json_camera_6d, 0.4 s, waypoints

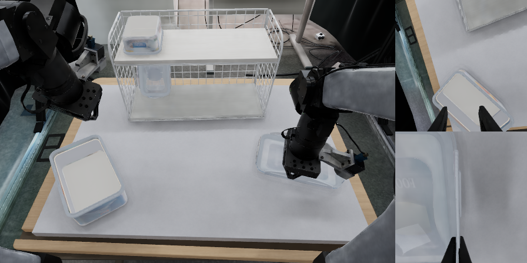R 212 95 589, 0 67 74, -28 71 -65, 5. L -234 -40 543, -5 35 93, 95 32 -7, 40. Camera 556, -1 -66 -75
{"right": {"position": [0.212, 0.095, 0.589], "rotation": [0.959, 0.211, -0.189, -0.283, 0.710, -0.645], "gripper": 0.005}, "left": {"position": [-0.234, -0.040, 0.543], "rotation": [0.323, -0.879, 0.351, 0.945, 0.318, -0.072], "gripper": 0.040}}

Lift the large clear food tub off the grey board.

{"right": {"position": [0.212, 0.087, 0.586], "rotation": [0.957, 0.216, -0.195, -0.291, 0.718, -0.632], "gripper": 0.000}, "left": {"position": [-0.286, 0.056, 0.527], "rotation": [-0.388, -0.727, 0.567, 0.922, -0.307, 0.237], "gripper": 0.036}}
